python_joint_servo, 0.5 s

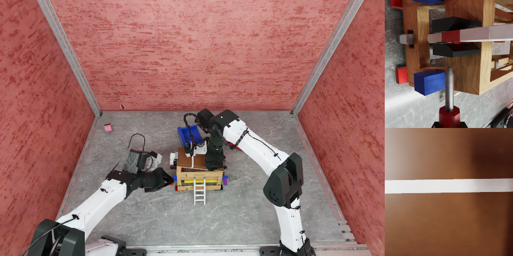R joints 38 122 119 -83 -4 -52, 328 -36 158, 1 10 -100, 100 0 1, 82. L joints -17 71 39 -24 35 -35, 253 127 122, 26 -68 -68, 1 -70 71, 14. Camera -101 51 885, 63 -2 -77, -1 -100 1
right.servo_j([0.658, 2.125, 2.085, -1.457, -0.073, -0.910])
right.gripper.move(0.082)
left.servo_j([-0.295, 1.248, 0.689, -0.417, 0.618, -0.611])
left.gripper.move(0.014)

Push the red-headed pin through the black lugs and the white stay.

right.servo_j([0.664, 2.133, 2.085, -1.464, -0.060, -0.904])
right.gripper.move(0.041)
left.gripper.move(0.000)
